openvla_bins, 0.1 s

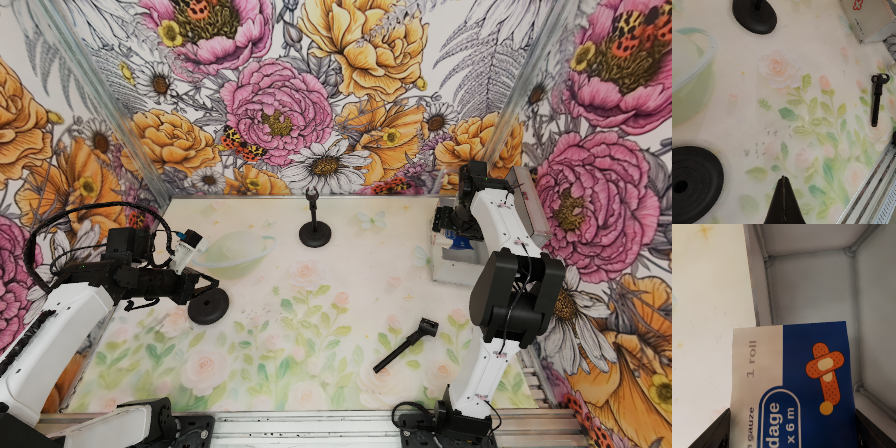R 329 24 818, 11 39 92, 95 22 -21, 82. L -287 139 677, 61 17 77, 76 14 -64, 0. Camera 797, 0 -65 -76

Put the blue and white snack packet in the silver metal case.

134 130 130 128 128 126 203 128 128 128 128 128 128 0
